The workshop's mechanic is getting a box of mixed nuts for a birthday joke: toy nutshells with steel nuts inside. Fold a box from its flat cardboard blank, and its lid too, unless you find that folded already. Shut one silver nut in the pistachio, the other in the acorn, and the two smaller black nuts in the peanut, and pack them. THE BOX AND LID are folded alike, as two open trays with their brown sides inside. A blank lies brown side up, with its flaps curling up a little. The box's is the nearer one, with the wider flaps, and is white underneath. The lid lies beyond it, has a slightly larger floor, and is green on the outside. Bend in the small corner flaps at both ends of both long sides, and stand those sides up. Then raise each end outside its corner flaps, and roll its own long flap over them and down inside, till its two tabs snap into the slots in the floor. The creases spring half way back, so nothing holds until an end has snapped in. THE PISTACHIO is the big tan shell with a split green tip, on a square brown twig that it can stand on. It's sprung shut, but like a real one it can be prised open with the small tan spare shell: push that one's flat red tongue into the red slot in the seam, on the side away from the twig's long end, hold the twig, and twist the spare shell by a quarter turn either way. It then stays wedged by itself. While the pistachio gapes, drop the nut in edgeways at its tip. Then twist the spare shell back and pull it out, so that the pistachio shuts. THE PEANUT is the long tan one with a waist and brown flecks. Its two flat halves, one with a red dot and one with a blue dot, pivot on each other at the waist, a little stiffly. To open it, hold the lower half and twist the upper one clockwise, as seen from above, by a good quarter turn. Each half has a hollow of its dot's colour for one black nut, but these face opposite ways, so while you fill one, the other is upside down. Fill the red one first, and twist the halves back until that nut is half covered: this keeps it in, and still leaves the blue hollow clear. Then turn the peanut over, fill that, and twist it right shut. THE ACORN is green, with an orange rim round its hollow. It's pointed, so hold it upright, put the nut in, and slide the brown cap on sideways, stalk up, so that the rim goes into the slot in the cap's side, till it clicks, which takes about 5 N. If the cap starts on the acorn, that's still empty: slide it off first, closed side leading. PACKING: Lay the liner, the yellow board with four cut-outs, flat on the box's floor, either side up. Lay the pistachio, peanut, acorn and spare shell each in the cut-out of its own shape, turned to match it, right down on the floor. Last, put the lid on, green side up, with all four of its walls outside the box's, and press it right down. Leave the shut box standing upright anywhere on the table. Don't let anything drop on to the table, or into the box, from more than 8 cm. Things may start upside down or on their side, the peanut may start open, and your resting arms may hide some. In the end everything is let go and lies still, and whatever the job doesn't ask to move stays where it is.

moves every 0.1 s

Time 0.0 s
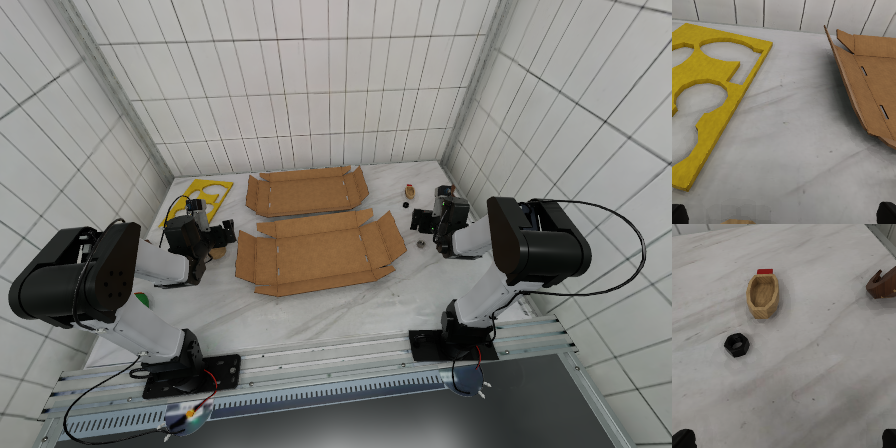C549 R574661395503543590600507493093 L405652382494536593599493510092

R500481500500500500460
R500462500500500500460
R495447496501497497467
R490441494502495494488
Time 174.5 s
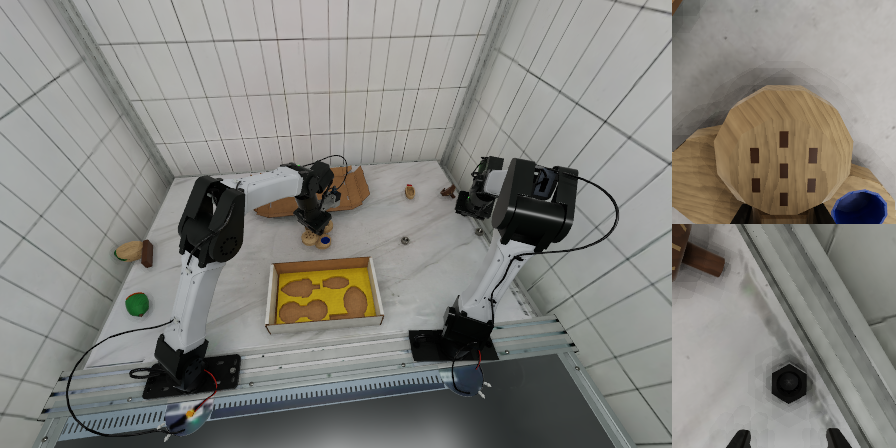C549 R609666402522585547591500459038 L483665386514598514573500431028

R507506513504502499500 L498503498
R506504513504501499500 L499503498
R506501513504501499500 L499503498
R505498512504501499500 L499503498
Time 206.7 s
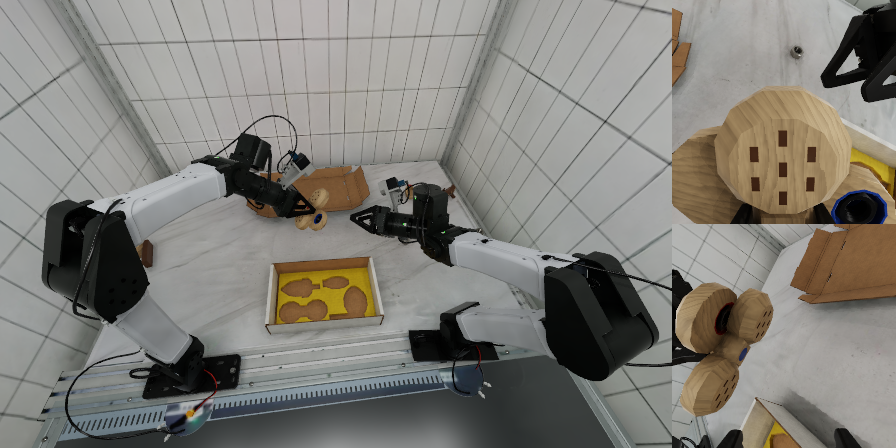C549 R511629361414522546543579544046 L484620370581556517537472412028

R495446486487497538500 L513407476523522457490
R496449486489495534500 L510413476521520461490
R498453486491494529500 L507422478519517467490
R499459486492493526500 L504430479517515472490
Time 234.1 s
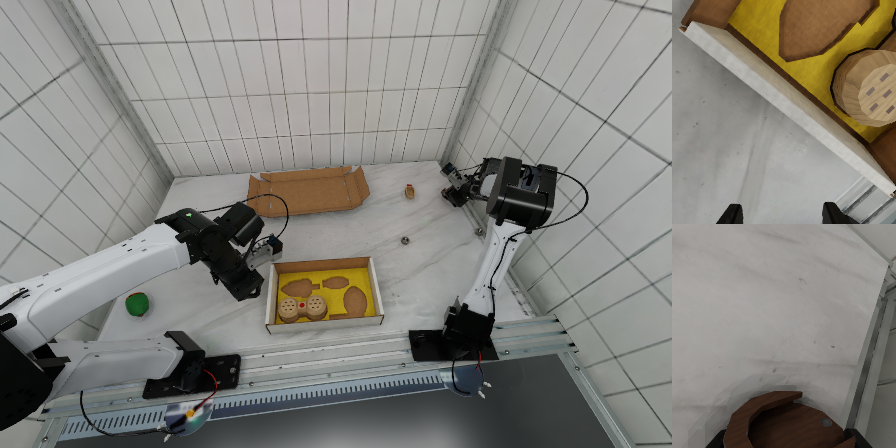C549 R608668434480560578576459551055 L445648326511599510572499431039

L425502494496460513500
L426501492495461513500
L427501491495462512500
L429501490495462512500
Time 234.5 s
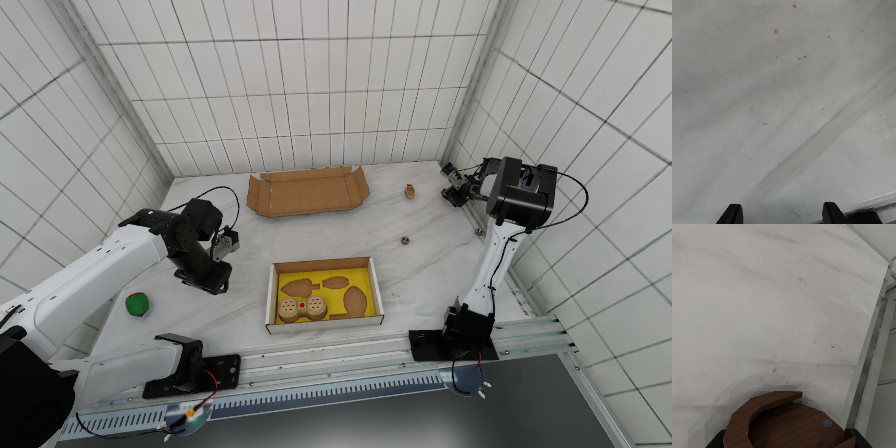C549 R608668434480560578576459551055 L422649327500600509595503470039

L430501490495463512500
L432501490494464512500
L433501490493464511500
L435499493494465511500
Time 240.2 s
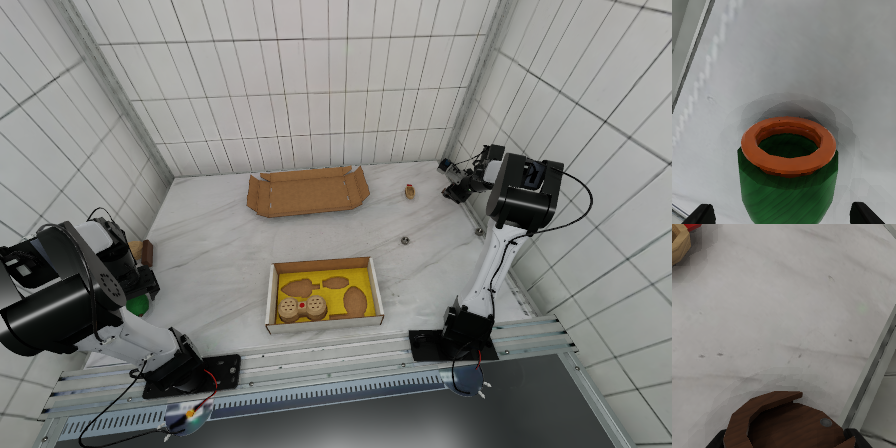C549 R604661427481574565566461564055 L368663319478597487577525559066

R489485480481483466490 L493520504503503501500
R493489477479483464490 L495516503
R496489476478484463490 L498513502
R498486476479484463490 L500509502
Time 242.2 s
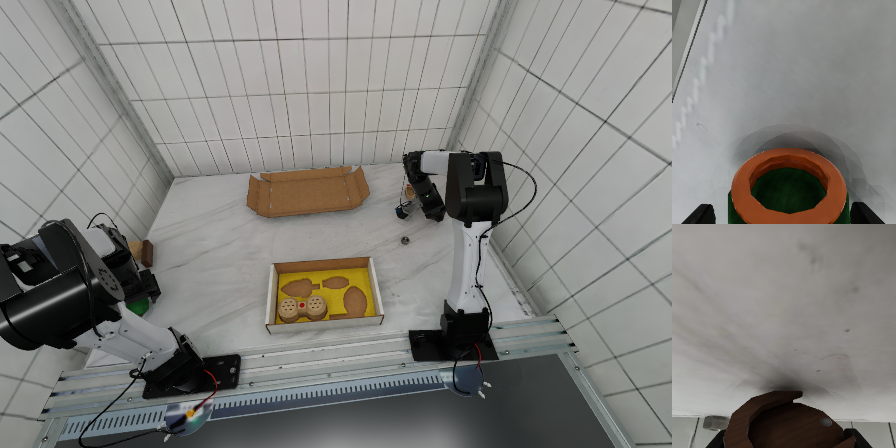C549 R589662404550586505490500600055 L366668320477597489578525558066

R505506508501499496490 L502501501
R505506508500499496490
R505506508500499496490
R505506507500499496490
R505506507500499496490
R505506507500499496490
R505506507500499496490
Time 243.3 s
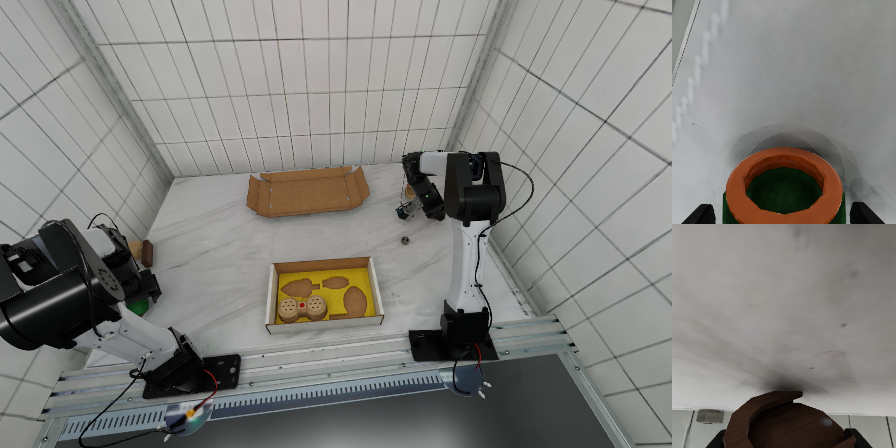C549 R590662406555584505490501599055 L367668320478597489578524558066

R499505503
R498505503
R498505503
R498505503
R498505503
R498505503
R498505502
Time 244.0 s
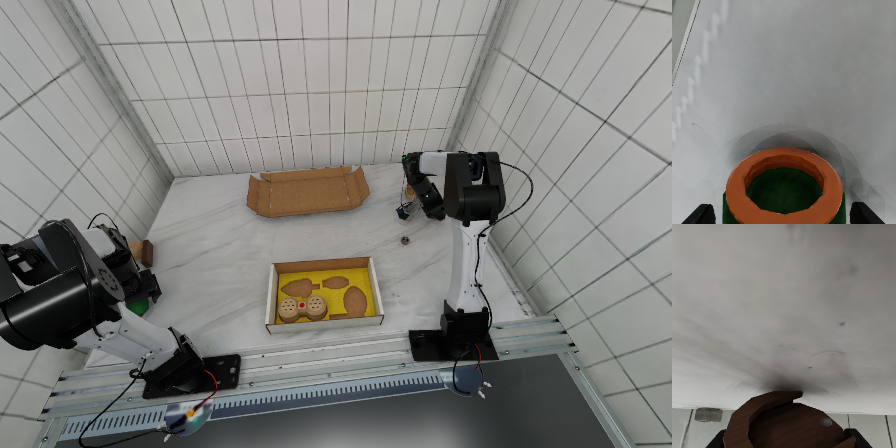C549 R591662406556583505489501599055 L367668320478597489578524558066

R497505502
R497505501
R497505501
R498502500500500502518 L500500500500500500491
R499500500500500502518 L500500500500500500491
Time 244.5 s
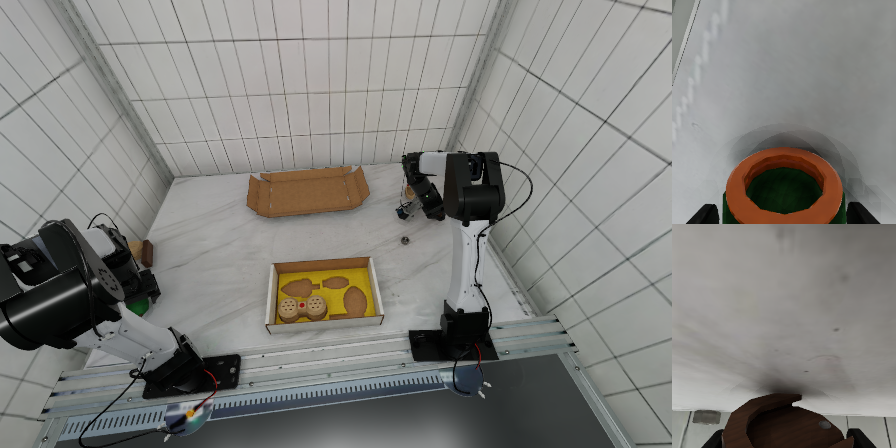C549 R590663406555583505489501599064 L367668320478597489578524558060

R500499500500500502514 L500500500500500500482
R501494499 L500500500500500500482
R502493499 L500500500500500501482
R502492499 L500500500500500501482
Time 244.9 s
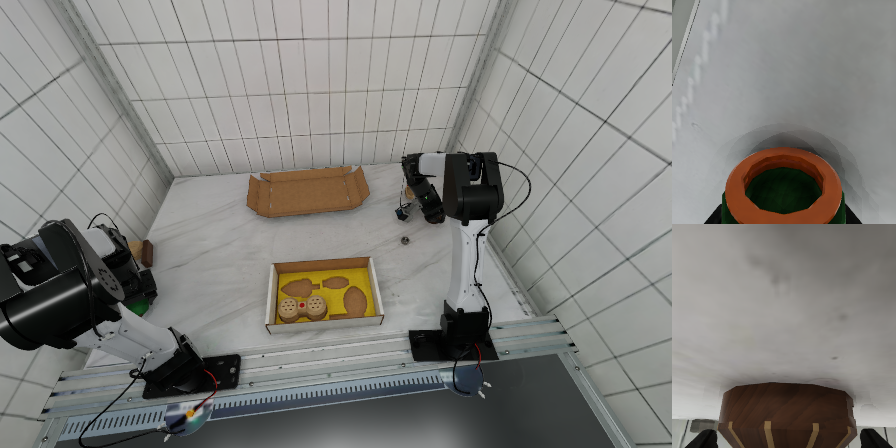C549 R590665406554584505489501599071 L367668320478597489578524558048

R502492499 L499500499500500500491
R502492499 L499500499500500500491
R495482498 L499500499500500501491
R488472497
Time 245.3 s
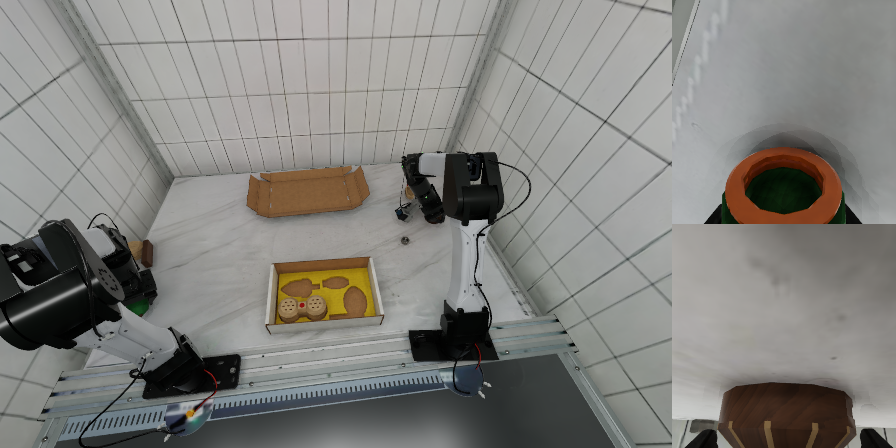C549 R590664407554584505489501599071 L367668320478597489578524558048

R483463496502501500500
R480459494502502500500
R488461488506510504500
R499463484511518507500
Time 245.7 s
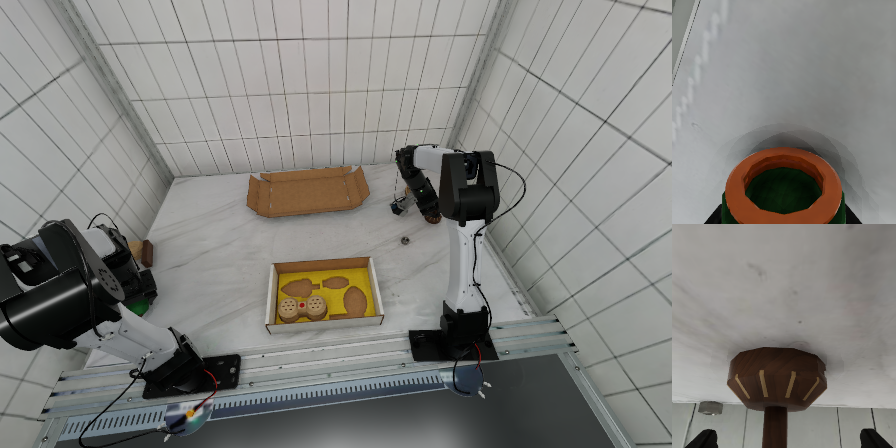C549 R584659407552585505491500600071 L367668320477597490578524558048

R510466480516527511500
R517466479521532513500
R521471478523535514500
R520476478523535515500
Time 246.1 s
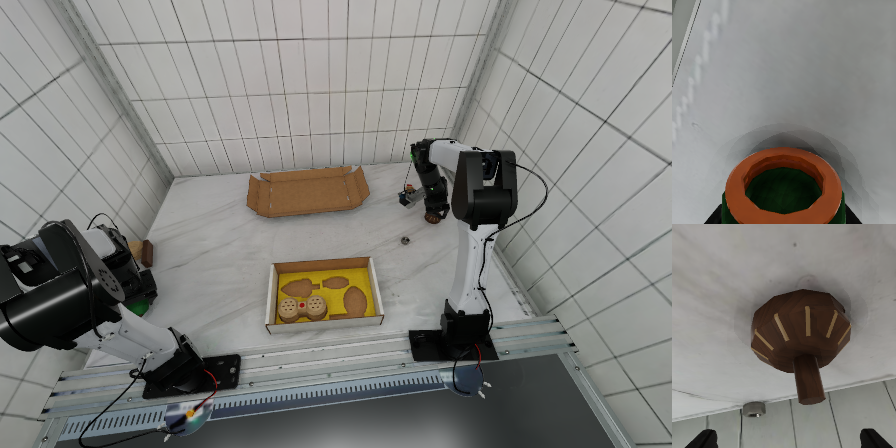C549 R590654400544590504521485597071 L367668320477597490578524558048

R518479483525535515500
R516480485526535515500
R516480487527536515500
R516480489528536515500
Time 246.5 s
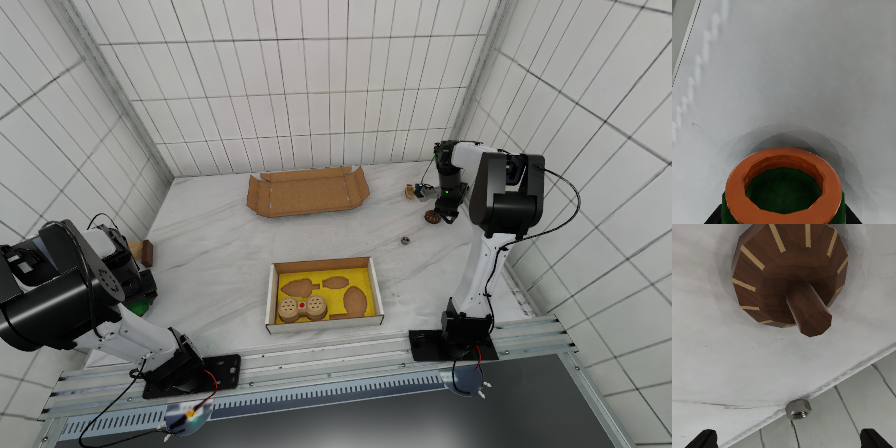C549 R597654392533594508555474579071 L367668320477597490578524558048

R516481490528536515500
R516482491528535515500
R516482492529535515500
R516482494529535515500
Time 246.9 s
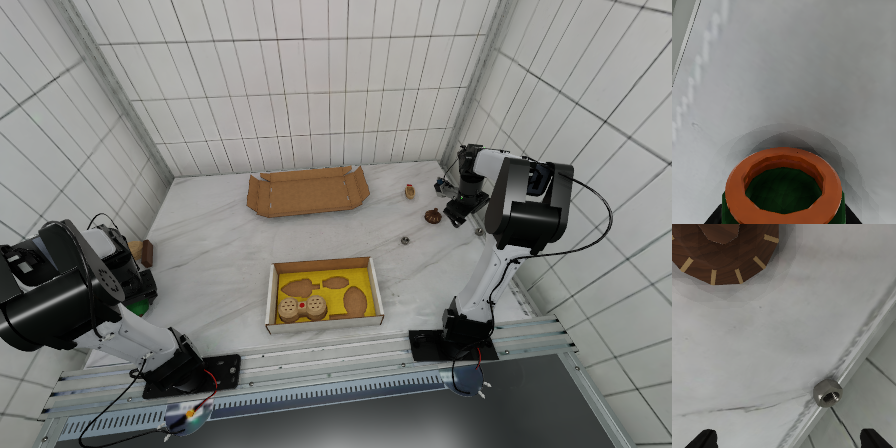C549 R603654385525596516582470549071 L367668320477597490578524558048

R517482494529536515500
R517482496530536514500
R516483497529535514500
R516482498528533513500
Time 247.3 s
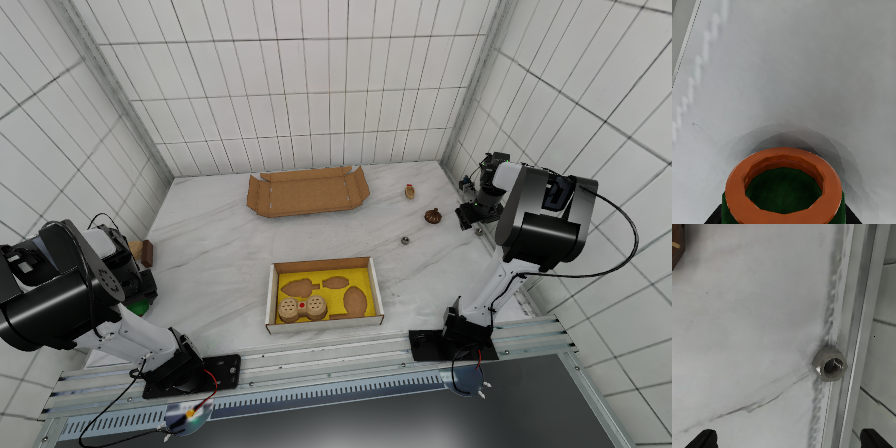C549 R608656380520594527596476511071 L367668320477597490578525558048

R516482500528531512500
R516484500526529511500
R514486501524526509500
R513487504523523507500
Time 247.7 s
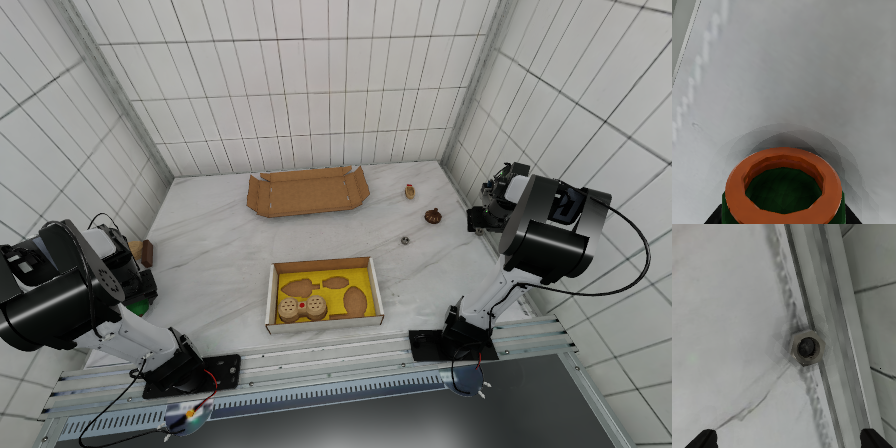C549 R611658376519591537597488480071 L367668320477597490578525558048

R510489505520519505500
R510489506519516504500
R509487508517513502500
R509486508515510501500
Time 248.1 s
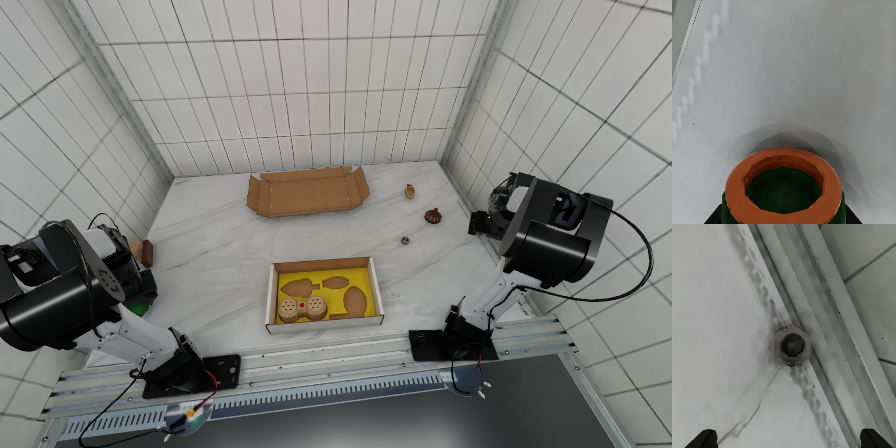C549 R613662375519589542594496465071 L367668320477597490578525558048

R507483508513508500500
R506482507512506499500
R505482507510504498500
R504482506509503498500
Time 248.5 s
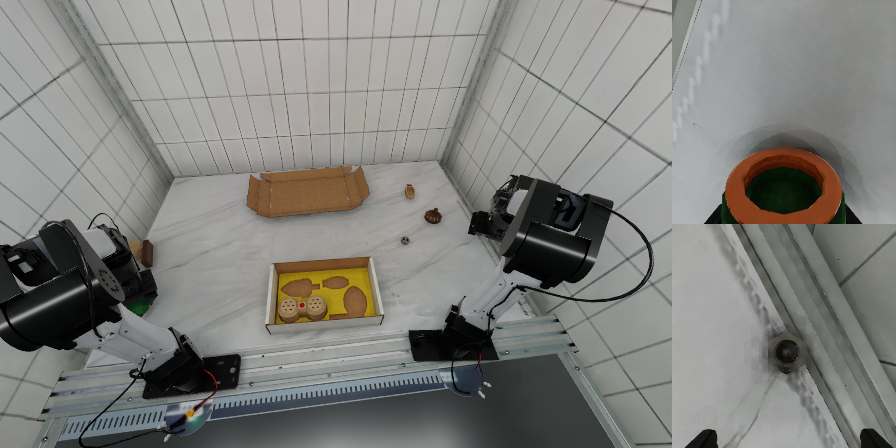C549 R613663376520587544592499461071 L367668320477597490578525558048

R504481506509503498500
R503481505508503498500
R503481505508502498500
R503482504508502497500
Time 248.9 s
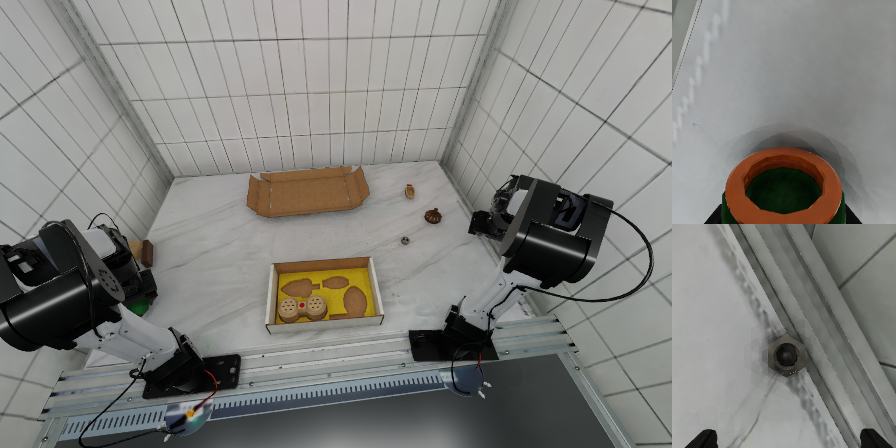C549 R613663376520587545592499461071 L367668320477597490578525558048

R503482504508502497500
R503482504507502497500
R504481504507502497500
R504480505507502497500
R504480505507502497500
R504480505507502497500
R504480505507502497500
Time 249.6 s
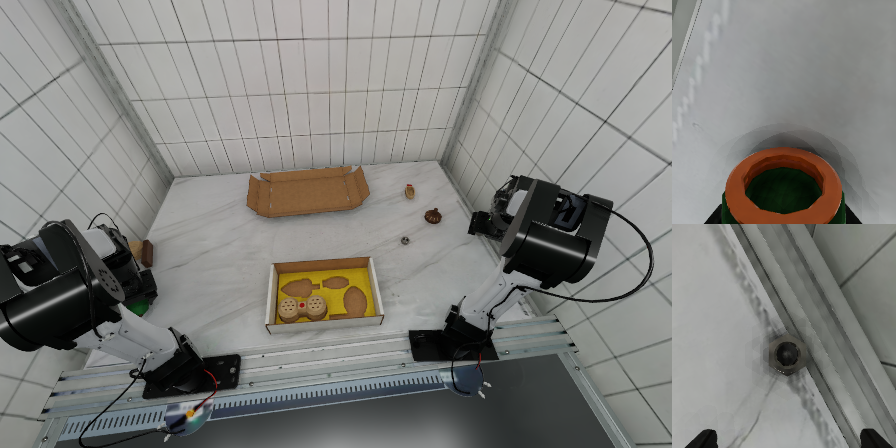C549 R613663376520587545592500461071 L367668320477597490578525558048

R504480505507502497500
R503483504507502497500
R503489503505501498500
R502496502
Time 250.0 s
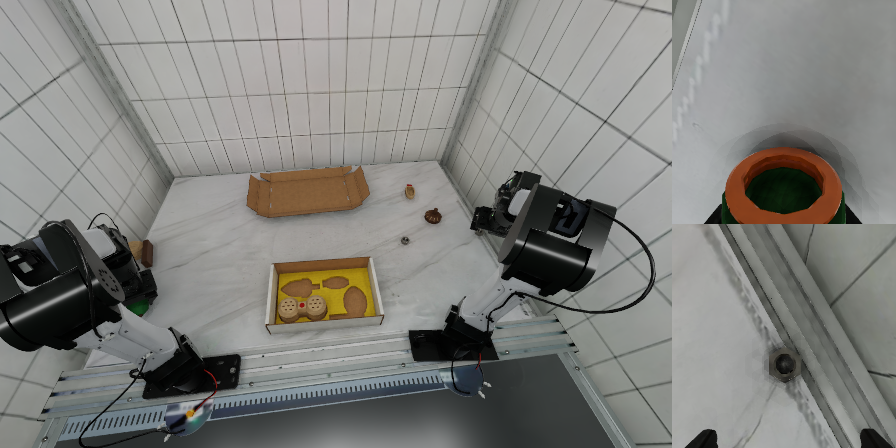C549 R614658377523584550591499459071 L367668320477597490578525558048

hold
hold
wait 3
R499502499
R499502499
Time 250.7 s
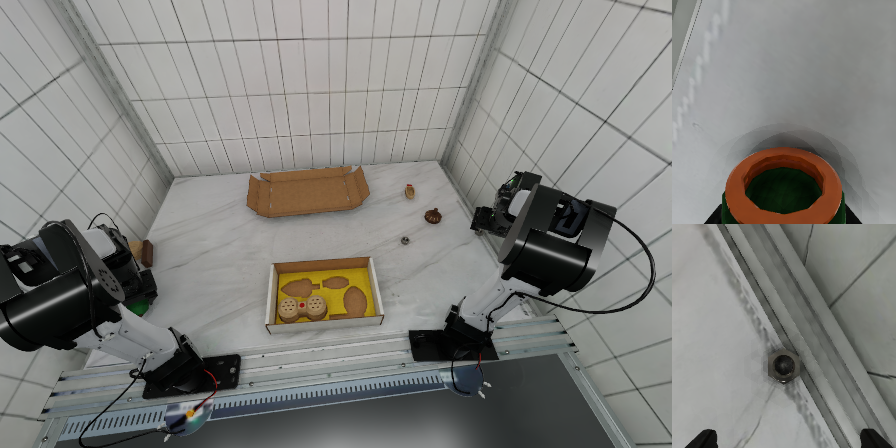C549 R614658377523583550591500459071 L367668320477597490578525558048

hold
hold
hold
R500506504502507499491
R501511507505513497491
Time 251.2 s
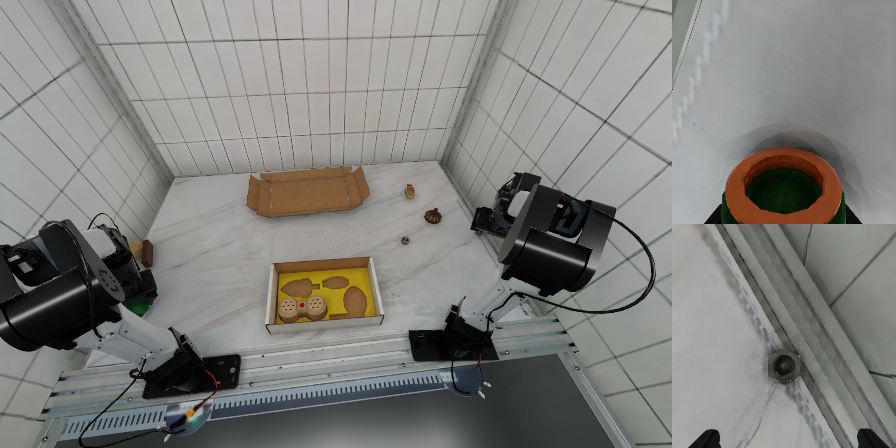C549 R614659377524583551590500457066 L367668320477597490578525558048

R501515511507518496482
R503515514508520494482
R508514516508520493483
R512514515507519494492
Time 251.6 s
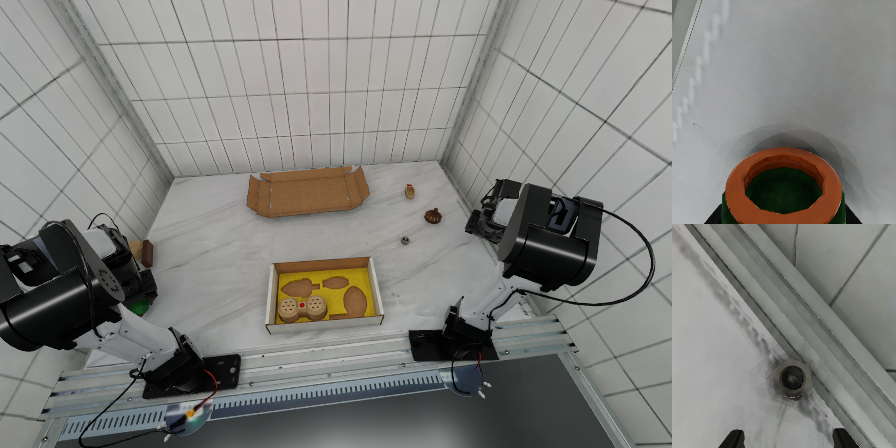C549 R612665381534579551582501443043 L367668320477597490578525558048

R511509511505514495500
R511507510504510495500
R510507509503506496500
R508510508501504497500
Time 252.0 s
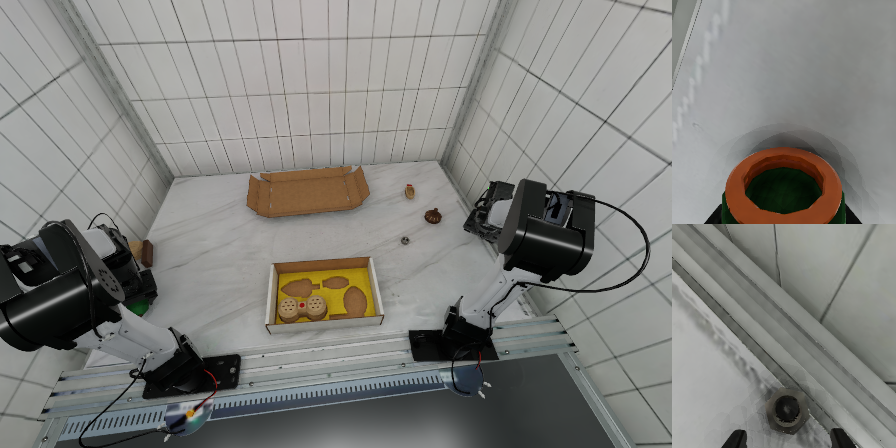C549 R615667384541576551577502436042 L367668320477597490578525558048

R505510504499503498500
R505508504499502498500
R505508504499502498500
R506510505
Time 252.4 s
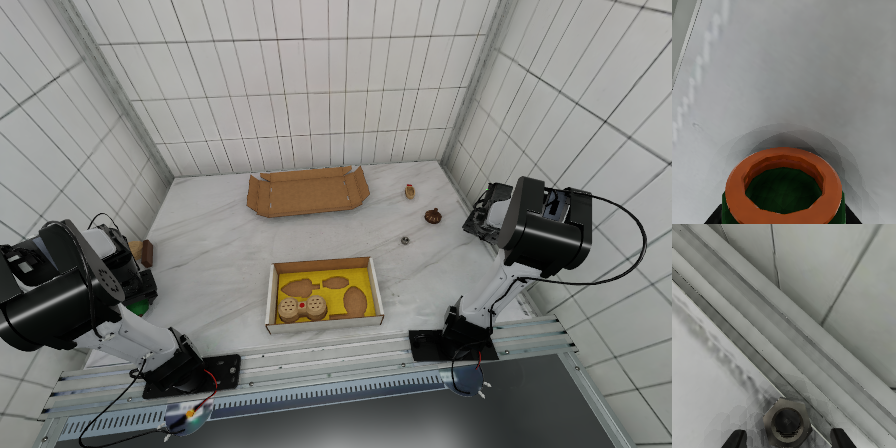C549 R615669385541575551576502435042 L367668320477597490578525558048

R507510506
R506507505
R505503505
R504500505500501497500
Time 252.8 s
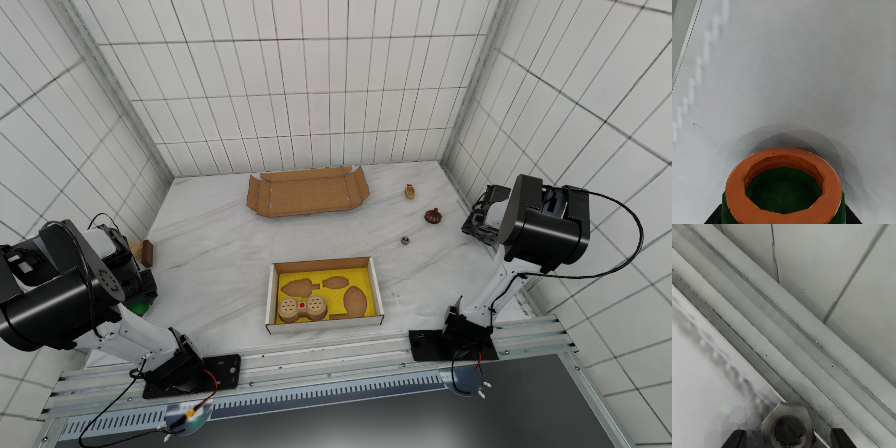C549 R615671385541576550576502435042 L367668320477597490578525558048

R504500505
R504500504
R504501503
R504501503
R504501503
R504501503
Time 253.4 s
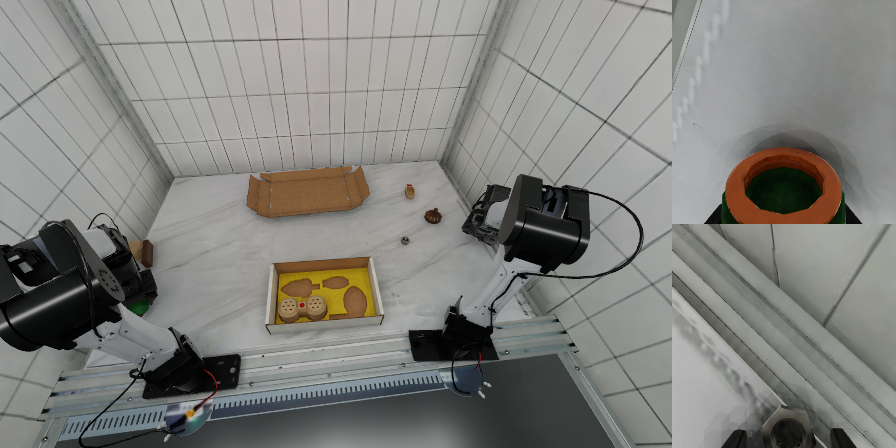C549 R616671385542575551576502435042 L367668320477597490578525558048

R504501502
R504500503
R503499503
R503498504
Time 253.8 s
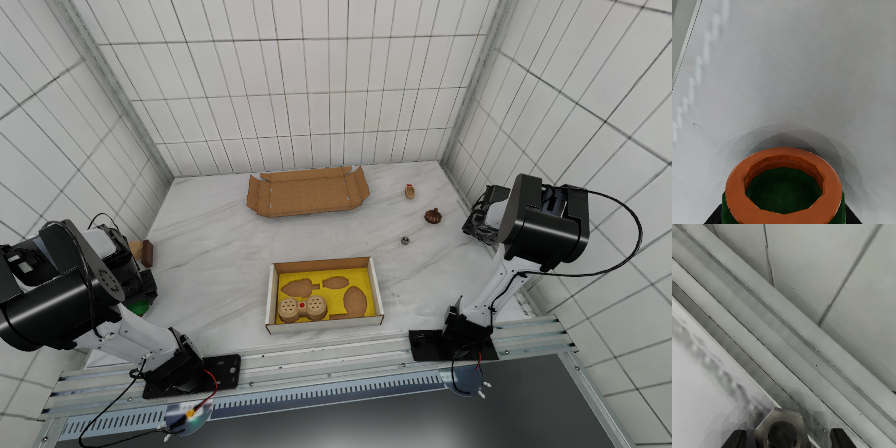C549 R616672385543576549575500434042 L367668320477597490578525558048

R502498504
R502498503
R502498503
R502498503
R502498503
R502498503
R501499503
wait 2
